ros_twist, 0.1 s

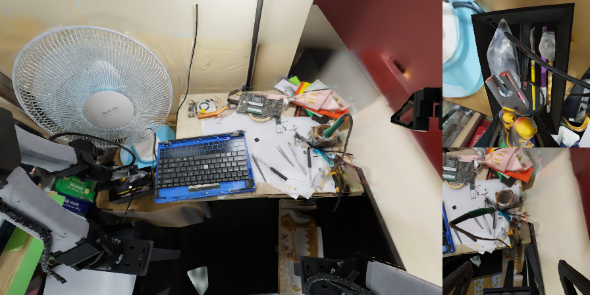R 272 -361 307, 47 -2 -88, -3 -100 1, 93. L 249 439 -106, 18 -4 -98, -94 -31 -16, 34. Camera 27 -15 590, 50 8 -86, 9 -100 -4

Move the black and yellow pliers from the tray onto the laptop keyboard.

right_twist: {linear: {x: 0.000, y: 0.000, z: 0.000}, angular: {x: 0.00, y: 0.00, z: 0.00}}
right_gripper: {position: 0.093}
left_twist: {linear: {x: 0.000, y: 0.000, z: 0.000}, angular: {x: 0.00, y: 0.00, z: 0.00}}
left_gripper: {position: 0.000}
